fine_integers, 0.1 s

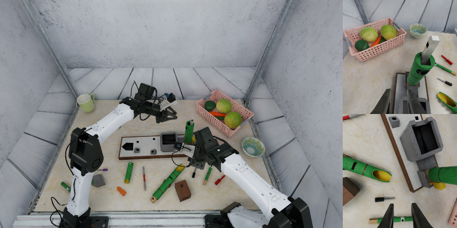R 248 -153 151, 41 33 -85, 89 -33 30, 24. L 427 -83 222, 9 -86 -50, -99 -11 1, 25. Camera -127 -64 881, 65 0 -76, -1 -100 0
24806,-15302,15056,-23980,-18092,-8551,2421,42673,-8294,22236,16869,-14968,9666,2453

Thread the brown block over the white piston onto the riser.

21721,-15032,13501,-21225,-20024,-6624,2436,42673,-8295,22238,16856,-14972,9685,2468
